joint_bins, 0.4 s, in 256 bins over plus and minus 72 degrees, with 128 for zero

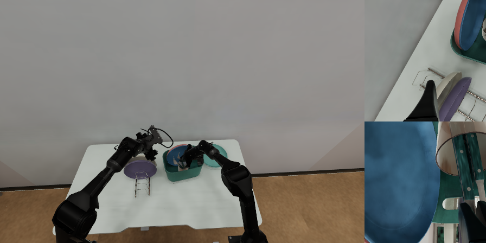R joints 17 127 -95 43 46 89, 453 -38 169, 17 57 -80, -98 15 -10, 8. L joints -28 92 -88 9 50 31, 409 118 372, 58 -22 -78, -75 -52 -41, 69. Camera -90 2 1056, 70 -5 -72, -5 -100 2

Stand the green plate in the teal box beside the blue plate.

128 128 128 128 129 128 78 128 128 128 128 128 128 178
